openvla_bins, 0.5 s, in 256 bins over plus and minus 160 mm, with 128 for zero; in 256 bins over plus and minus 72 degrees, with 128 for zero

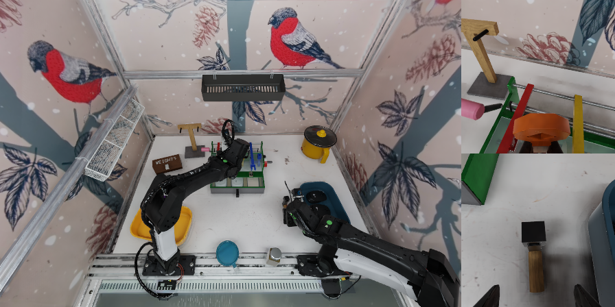R 268 248 815, -6 -5 100, 100 -8 5, 65. L -24 -24 872, -20 -39 90, 97 -20 13, 13. Camera 848, -1 -66 -75

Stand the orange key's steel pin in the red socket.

128 128 128 128 128 128 177 128 133 133 128 128 128 0
